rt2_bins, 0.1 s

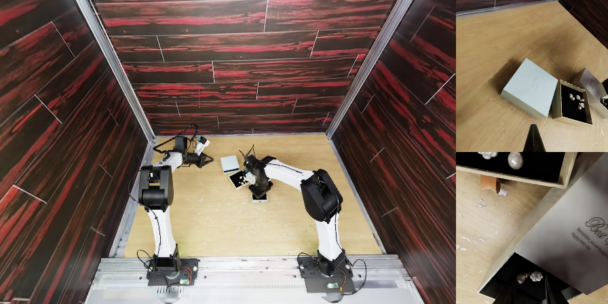R 311 -76 32, -2 -1 -100, 61 -79 0, 31. L 481 164 101, 30 -81 -51, -73 -54 43, 0. Camera -112 61 892, 63 1 -78, -1 -100 -3

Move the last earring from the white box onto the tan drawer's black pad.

0 128 128 128 127 129 129 183 128 128 128 128 128 128 255
